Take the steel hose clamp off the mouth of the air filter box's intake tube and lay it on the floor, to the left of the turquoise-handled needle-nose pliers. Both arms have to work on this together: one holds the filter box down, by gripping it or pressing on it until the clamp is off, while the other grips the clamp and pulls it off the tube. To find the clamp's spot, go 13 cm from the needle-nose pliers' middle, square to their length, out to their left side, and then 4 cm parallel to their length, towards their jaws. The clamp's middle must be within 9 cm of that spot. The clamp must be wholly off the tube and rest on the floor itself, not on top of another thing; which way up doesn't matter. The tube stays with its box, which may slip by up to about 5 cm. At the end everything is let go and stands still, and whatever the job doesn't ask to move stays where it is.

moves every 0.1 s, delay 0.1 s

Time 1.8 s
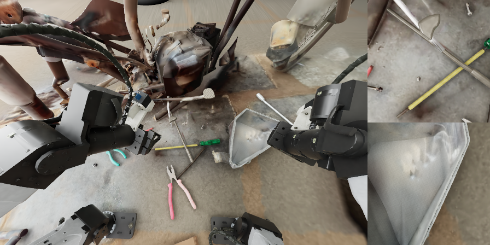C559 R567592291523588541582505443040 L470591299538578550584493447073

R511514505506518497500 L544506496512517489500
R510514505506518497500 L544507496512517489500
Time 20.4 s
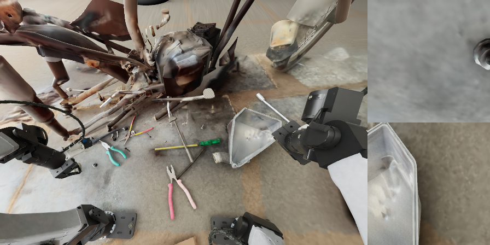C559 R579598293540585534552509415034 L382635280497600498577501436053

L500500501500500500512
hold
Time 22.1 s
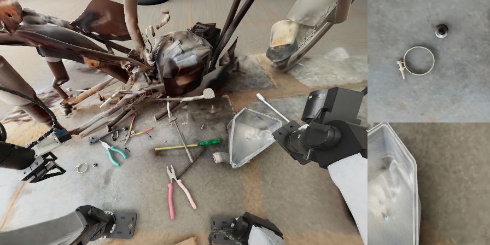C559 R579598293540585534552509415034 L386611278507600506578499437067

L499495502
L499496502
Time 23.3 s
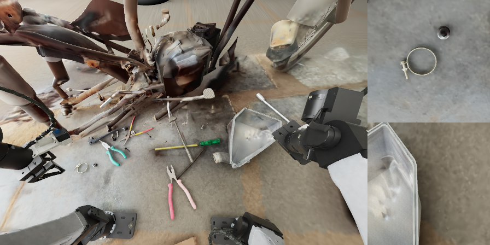C559 R579598293540585534552509415034 L386610278506599509578501437067

hold
hold
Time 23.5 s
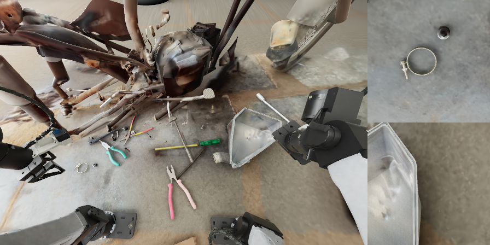C559 R579598293540585534552509415034 L386610278506599509578501437067

hold
hold
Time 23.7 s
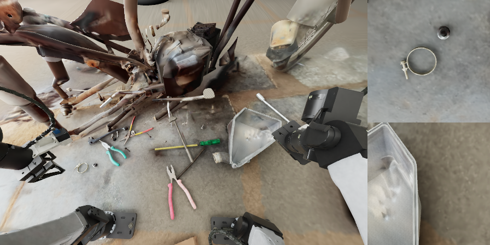C559 R579598293540585534552509415034 L386610278506599509578501437067

hold
hold
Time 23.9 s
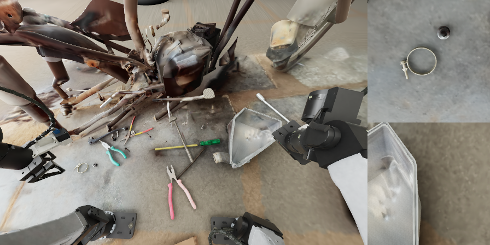C559 R579598293540585534552509415034 L386610278506599509578501437067

done
